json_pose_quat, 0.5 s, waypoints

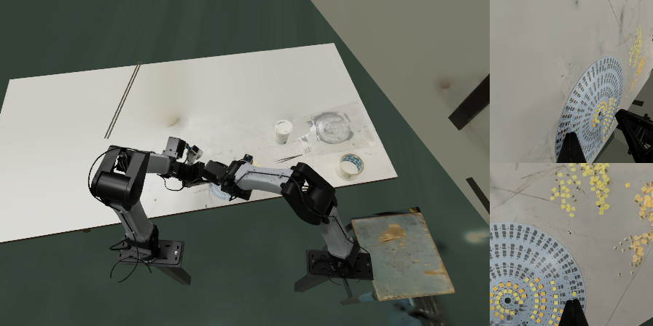R 247 28 17, 35 -12 -93, -32 -95 0, 2. L 275 146 14, 11 -71 -70, 5 -69 72, 0. Camera -182 4 1000, 48 1 -88, 6 -100 2
{"right": {"position": [0.247, 0.028, 0.017], "rotation": [0.031, 0.969, -0.158, 0.186], "gripper": 0.002}, "left": {"position": [0.275, 0.146, 0.014], "rotation": [0.388, 0.920, 0.046, 0.043], "gripper": 0.000}}

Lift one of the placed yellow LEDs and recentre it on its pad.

{"right": {"position": [0.252, 0.034, 0.058], "rotation": [-0.009, 0.965, -0.170, 0.199], "gripper": 0.000}}
